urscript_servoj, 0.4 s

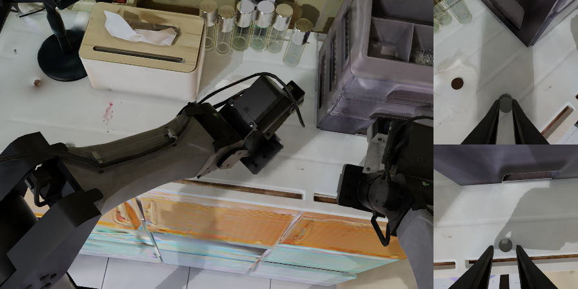R joints -6 68 39 -38 0 -2, 261 -242 18, 39 -3 -92, -7 -100 0, 39. L joints -43 99 64 -21 0 -2, 320 -67 28, 42 -36 -83, -66 -75 0, 22. Camera 2 12 706, 40 0 -92, 12 -99 6
servoj([-0.1095, 1.1881, 0.6890, -0.6554, 0.0007, -0.0330]) # right
rq_move(147) # right
servoj([-0.7476, 1.7289, 1.1131, -0.3627, -0.0054, -0.0307]) # left
rq_move(194) # left

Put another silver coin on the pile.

servoj([-0.1152, 1.1864, 0.6784, -0.6342, -0.0002, -0.0367]) # right
rq_move(145) # right
servoj([-0.7435, 1.7322, 1.1084, -0.3400, -0.0018, -0.0290]) # left
rq_move(213) # left
